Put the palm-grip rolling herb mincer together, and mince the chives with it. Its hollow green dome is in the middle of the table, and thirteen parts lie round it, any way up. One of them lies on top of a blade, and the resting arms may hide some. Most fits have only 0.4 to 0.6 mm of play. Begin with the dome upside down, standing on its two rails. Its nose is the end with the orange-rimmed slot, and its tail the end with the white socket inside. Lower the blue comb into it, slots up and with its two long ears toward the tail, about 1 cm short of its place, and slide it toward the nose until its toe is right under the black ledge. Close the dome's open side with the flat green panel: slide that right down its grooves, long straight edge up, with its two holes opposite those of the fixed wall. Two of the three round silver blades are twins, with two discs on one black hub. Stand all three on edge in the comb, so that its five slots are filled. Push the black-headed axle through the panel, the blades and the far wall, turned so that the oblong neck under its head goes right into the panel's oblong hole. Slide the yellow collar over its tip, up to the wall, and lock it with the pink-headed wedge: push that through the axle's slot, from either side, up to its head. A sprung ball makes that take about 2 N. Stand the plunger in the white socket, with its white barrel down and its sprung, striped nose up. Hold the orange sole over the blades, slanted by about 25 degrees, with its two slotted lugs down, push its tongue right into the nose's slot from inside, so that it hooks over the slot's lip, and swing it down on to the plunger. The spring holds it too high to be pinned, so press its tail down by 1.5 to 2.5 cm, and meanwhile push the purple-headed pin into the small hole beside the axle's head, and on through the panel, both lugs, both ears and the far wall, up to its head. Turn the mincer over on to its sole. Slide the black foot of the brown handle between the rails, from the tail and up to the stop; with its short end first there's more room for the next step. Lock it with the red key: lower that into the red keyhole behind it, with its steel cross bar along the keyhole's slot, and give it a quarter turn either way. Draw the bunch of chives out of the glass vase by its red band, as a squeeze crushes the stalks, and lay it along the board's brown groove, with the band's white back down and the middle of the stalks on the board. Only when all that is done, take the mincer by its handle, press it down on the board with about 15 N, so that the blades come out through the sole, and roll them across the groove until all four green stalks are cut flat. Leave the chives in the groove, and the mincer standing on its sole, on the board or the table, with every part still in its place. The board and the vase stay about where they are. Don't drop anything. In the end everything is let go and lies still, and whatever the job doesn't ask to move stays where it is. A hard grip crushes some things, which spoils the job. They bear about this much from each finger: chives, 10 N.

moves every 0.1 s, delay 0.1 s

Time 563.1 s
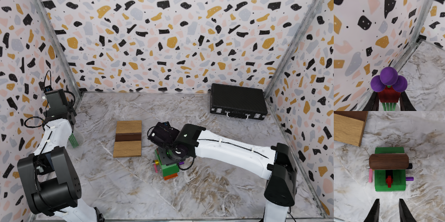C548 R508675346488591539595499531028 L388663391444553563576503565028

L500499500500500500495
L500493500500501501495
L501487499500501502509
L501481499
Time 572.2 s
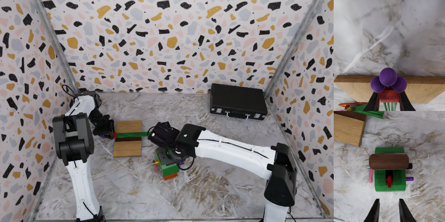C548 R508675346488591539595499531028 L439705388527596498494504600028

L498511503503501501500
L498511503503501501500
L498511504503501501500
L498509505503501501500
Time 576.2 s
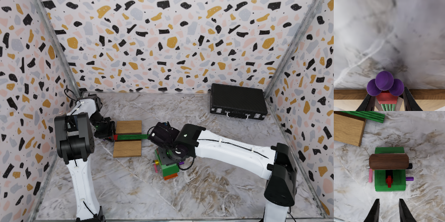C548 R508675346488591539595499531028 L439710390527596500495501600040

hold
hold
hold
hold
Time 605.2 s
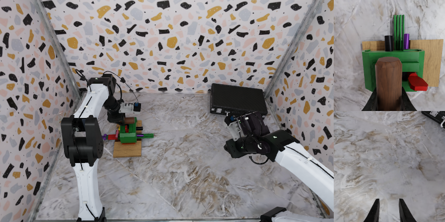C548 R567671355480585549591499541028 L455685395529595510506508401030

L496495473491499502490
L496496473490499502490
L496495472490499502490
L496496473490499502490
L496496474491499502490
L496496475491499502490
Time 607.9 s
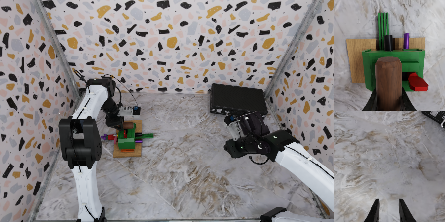C548 R567671355480585549591499541028 L455684387527596502506500400030

L500511504
L500514504
L500514504
L500513504
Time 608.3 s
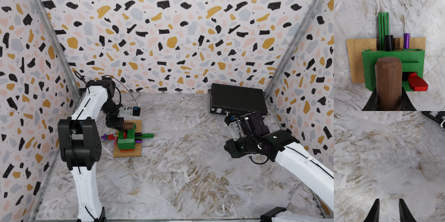C548 R567671355480585549591499541028 L455685387527596503506501400030

L500513504
L500513504
L500513504
L500513504
L500512504
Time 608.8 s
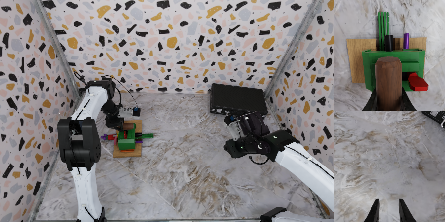C548 R567671355480585549591499541028 L455685387527596504506502400030

L500512505
L500511505
L500511505
L500511505
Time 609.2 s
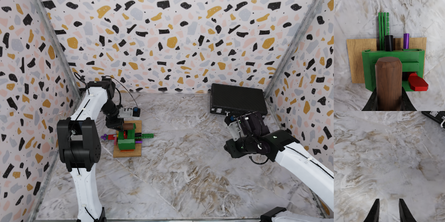C548 R567671355480585549591499541028 L455685387527596504506503400030

L500511505
L500511505
L500511505
L500511505
L500511505
L500511505
L500511507501500500490
L499511509
L499511511502500500490
L499511514503501500490
L499511516503501500490
L499511518504501500490
L499510518504501500490
L499511518504501500490
L499510518504501500490
L499511518504501500490
L499510518504501500490
L499510518504501500490
L499511518504501500490
L499510518504501500490
L499511518504501500490
L499511518504501500490
L499511518504501500490
L499511518504501500490
L499511518504501500490
L500500500500500500490
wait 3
L500499504499500500490
L499497507497501499490
L499496510497501499490
L499497512
L499497512
L499497512
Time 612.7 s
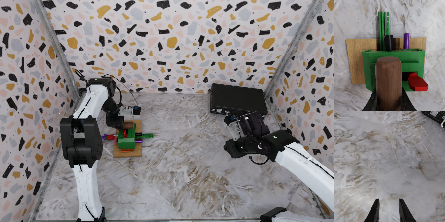C548 R567671355480585549591499541028 L454685388527596500506499400030

L499497511
L499497510
L499497509
L499498508
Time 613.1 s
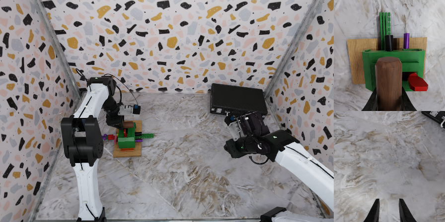C548 R567671355480585549591499541028 L454685389527596500506498400030

L499498507
L500498504
L500499503
hold
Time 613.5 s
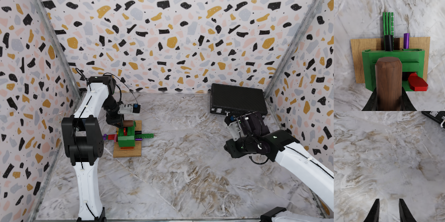C548 R567671355480585549591499541028 L454685391527596501505500400030

hold
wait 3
L501503500499499500490
L502506500
L502506500
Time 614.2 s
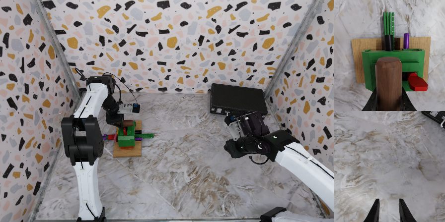C548 R567671355480585549591499541028 L454685391528596501505500400030

L502509499
L502512498
L502512497
L502514496
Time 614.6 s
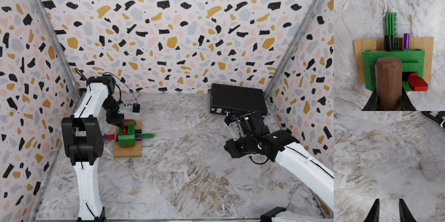C548 R567671355480585549591499541028 L454685392528596503505502400030

L502517495
L502517495
L502516492496499501490
L502516492496499501490
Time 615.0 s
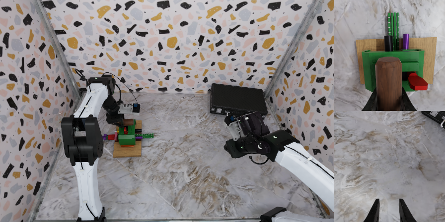C548 R567671355480585549591499541028 L454685393528596505505503400030

L502516492495499501490
L502516492495499501490
L502516492495499501490
L502516492495499501490
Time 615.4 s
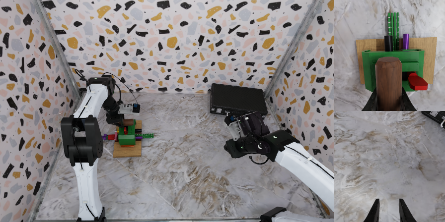C548 R567671355480585549591499541028 L454685393528596505505504400030

L502515492495499501490
L502516492495499501490
L502516492495499501490
L502516492495499501490
L502515492495499501490
L502515492495499501490
L502515492495499501490
L501512493495499501490
L499508495496500500490
L499504495496500500490
L498500496496500500490
L499499495495500500490
L499497493496500500490
L500497490496500500490
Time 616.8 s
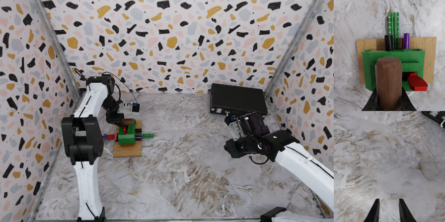C548 R567671355480585549591499541028 L454685393529596504505502400030

L500497487496500500490
L500497485496500500490
L500497485496499500490
L500498485496499500490
L500497485496500500490
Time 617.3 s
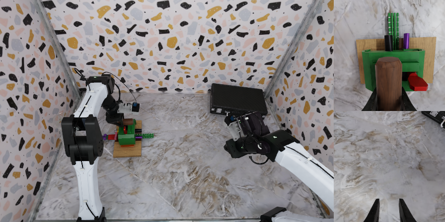C548 R567671355480585549591499541028 L454685393529596504505502400030

L501497485496500501490
L501497485496500501490
L501497485496500501490
L500497486495500501490
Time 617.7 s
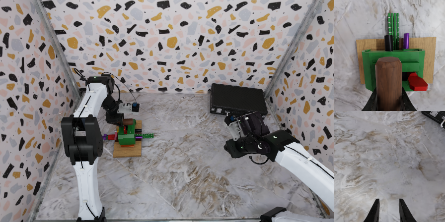C548 R567671355480585549591499541028 L454685393529595504505503400030

L500497488496500501490
L500498488496500501490
L500498488496500501490
L500498489496500501490
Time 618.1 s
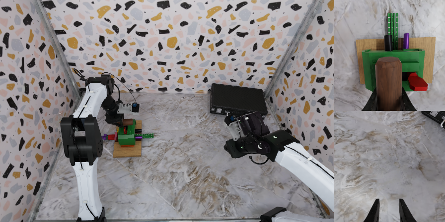C548 R567671355480585549591499541028 L454685392529596504505503400030

L500498492496500500490
L500499495
L499499498
hold
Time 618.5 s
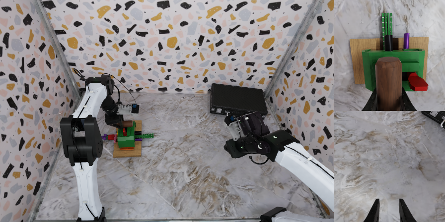C548 R567671355480585549591499541028 L454685390529596500505499400030

L500499502
L500499503
L500499505
L500499505
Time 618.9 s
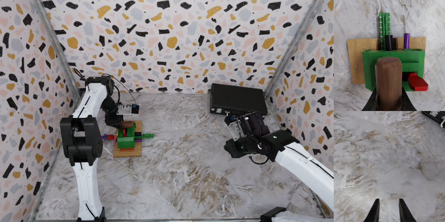C548 R567671355480585549591499541028 L454685389529596499505497400030

L500499505
L500501505
L500501505
L500501505
L501505504502499501490
L503508503
L502508502
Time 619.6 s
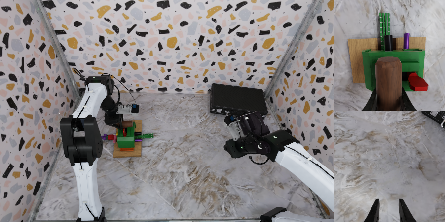C548 R567671355480585549591499541028 L454684389529596499505497400030

L501510501
L501510500
L501511500
L502514500502500501490
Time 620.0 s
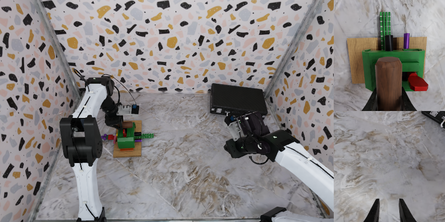C548 R567670355480585549591499541028 L454685389529596500506498400030

L502516500
L502517500
L501516501
L501516501
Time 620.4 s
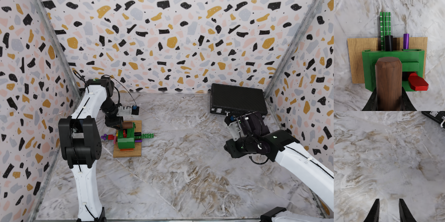C548 R567670355480585549591499541028 L454685388529596502507500400030

L501516501
L501516501
L501516501
L501516502
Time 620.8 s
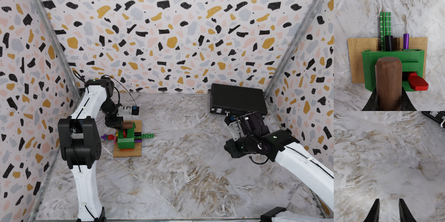C548 R567670355480585549591499541028 L454685388529596503507501400030

L501515502
L501515502
L501515502
L501515502
L501515502
L501515502
L501515502
L500512503
L499508503
L499504504
L499501504
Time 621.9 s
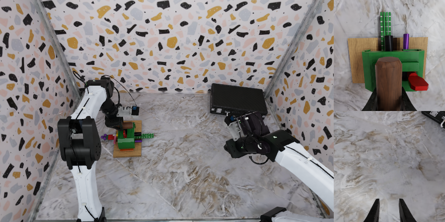C548 R567670355480585549591499541028 L454685388529596503507501400030

L500499506498501500490
L500498507
L500498506
L500498505
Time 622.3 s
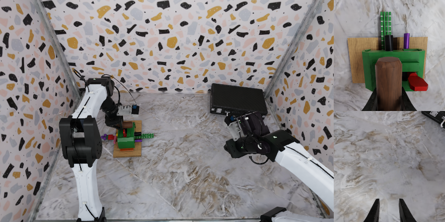C548 R567670355480585549591499541028 L454685389529596501507499400030

L500498505
L500498505
L500499505
L500498504
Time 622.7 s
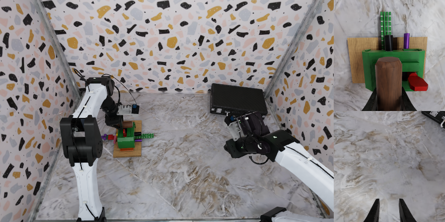C548 R567670355480585549591499541028 L454685389529596500507498400030

L500498504
L500499504
L500499504
L500499503
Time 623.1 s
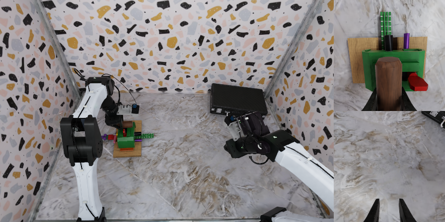C548 R567670355480585549591499541028 L454685389529596500506498400030

L500499503
L500499503
L500499503
L500499503
L500499502
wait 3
L501503501
L503506501
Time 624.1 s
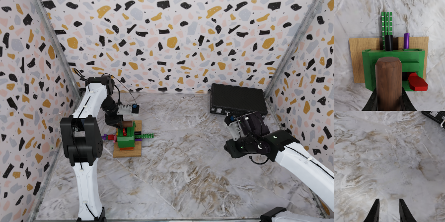C548 R567670355480585549591499541028 L454685390529596500506499400030

L503506501
L503509500
L504512498
L504512496498499501490
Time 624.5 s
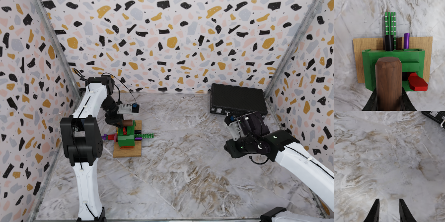C548 R567670355480585549591499541028 L454685391528596503506502400030

L504514495497499501490
L504516493496499501490
L504516492496499501490
L504516493496500501490
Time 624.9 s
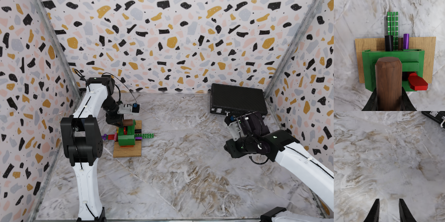C548 R567670355480585549591499541028 L454685392528596505506503400030

L503516493496500501490
L504516493495500501490
L504516493496500501490
L504516493496500501490
L503516493495500501490
L503516493495499501490
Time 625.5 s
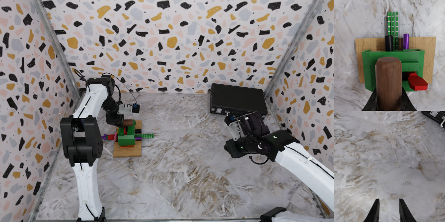C548 R567670355480585549591499541028 L454685392528596505506503400030

L504516493495500501490
L504516493495500501490
L503516493495500501490
L503516493495499501490
L504516493495500501490
L503516493495500501490
L502511494496500500490
L500506495496500500490
L500502496496500500490
L500498496496500499490
L501498492496500499490
L501499487496500499490
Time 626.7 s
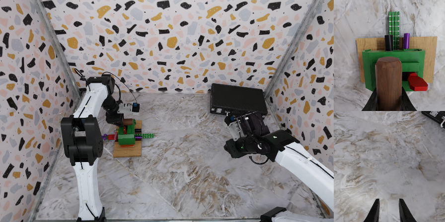C548 R567670355480585549591499541028 L454685393528596505506503400030

L502499484496500499490
L501499484496500499490
L501498484496500499490
L501498485496500499490
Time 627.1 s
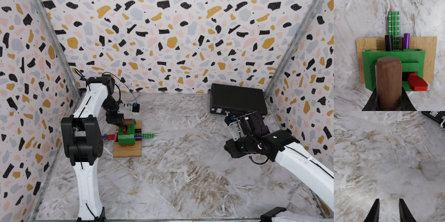C548 R567670355480585549591499541028 L454685393528596505506503400030

L501498485496500499490
L501498484496500499490
L501498485496500499490
L502498487496500499490
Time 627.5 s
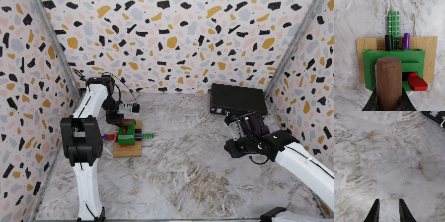C548 R567670355480585549591499541028 L454685393528596506506504400030

L502499488495500499490
L502499489495500499490
L501499489495500499490
L501499491496500499490
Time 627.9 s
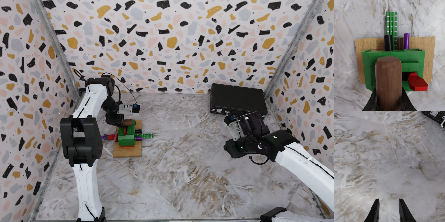C548 R567670355480585549591499541028 L454685391528596504506503400030

L501499494
L501499497
hold
L501499502
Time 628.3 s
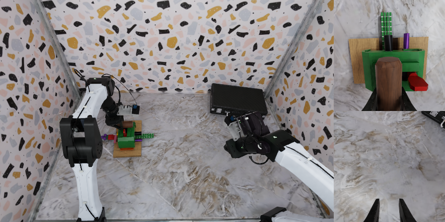C548 R567670355480585549591499541028 L454685389528596501506499400030

L501499503
L500499504
L500499504
L500499504
L501499504
L501499504
L501499504
L500500503
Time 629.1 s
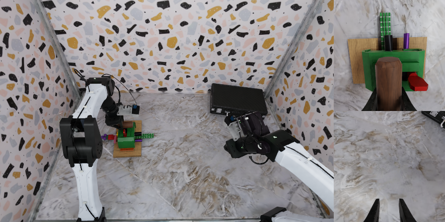C548 R567670355480585549591499541028 L454685389528596500506499400030

L500500503
L500501503
L501501503
L501504502
L502507502
L502507500
L502509499501499501490
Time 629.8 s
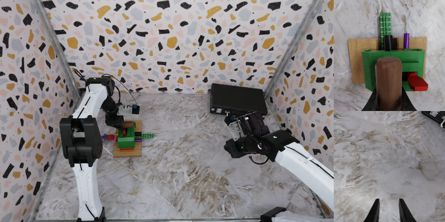C548 R567670355480585549591499541028 L454685389529596500506499400030

L501510498
L501510499
L501513499
L502516498
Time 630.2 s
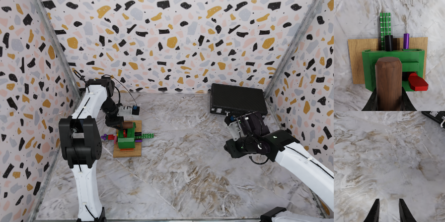C548 R567670355480585549591499541028 L454685388529596502506500400030

L501516498
L501516499
L501516499498500502490
L501516499497500502490
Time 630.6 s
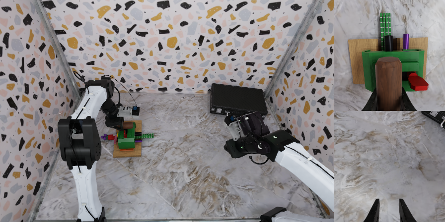C548 R567670355480585549591499541028 L454685388529596503506502400030

L501515499498500502490
L501515499498500502490
L501515499498500502490
L501515500497500502490
L501515500497500502490
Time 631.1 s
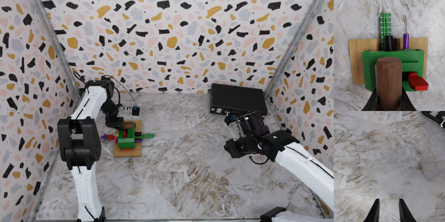C548 R567670355480585549591499541028 L454685388529596504506502400030

L501515500497500502490
L501515500497500502490
L501515500497500502490
L501515500497500502490
L501515500497500502490
L500515502497500502490
L499514504498501501490
L499514505
L499513507
L499513509
L498512510498501500490
L498513510
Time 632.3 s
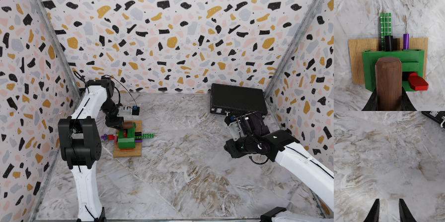C548 R567670355480585549591499541028 L454685388529596503506501400030

L499512509
L499512509
L498512509
L498512509
L498512509
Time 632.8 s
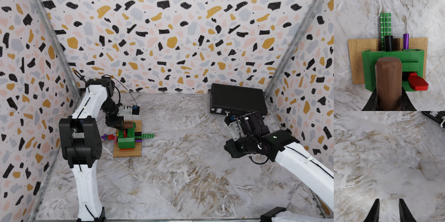C548 R567670355480585549591499541028 L454685389529596502506500400030

L499512508
L499512508
L499512508
L498512508
L499512508
L499512508
L498512508
L500511510502500500490
L501511512
L501510514504500500490
L501509516505500500490
L501509515505500500490
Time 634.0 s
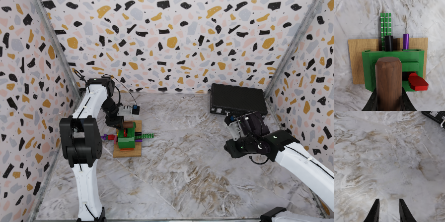C548 R567670355480585549591499541028 L454685389529596501506500400030

L501509515505500500490
L501509515504500500490
L501509514504500500490
L501509514504500500490
L501509514504500500490
L501509514504500500490
L501509514504500500490
L501509514504500500490
L501509514504500500490
L501509514504500500490
L501510514504500500490
L501509514504500500490
L499508516505500500490
L498506518505501500490
L498506518505501500490
L498506517505501500490
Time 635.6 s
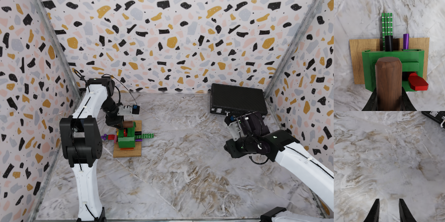C548 R567670355480585549591499541028 L454685390529596502506501400030

L499506513504501500490
L499506512504500500490
L499506512504500500490
L499506511504500500490
